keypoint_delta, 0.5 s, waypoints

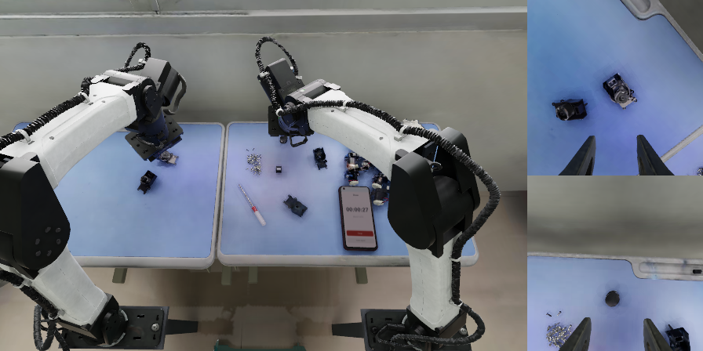R 59 622 454, 0 87 50, 100 -1 1, 46. L -244 612 377, -17 97 18, 72 0 69, 36. Camera 703, 0 89 45, 100 0 0

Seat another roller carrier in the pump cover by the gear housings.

R491549504508495510499495507 L500500501504501503497501496
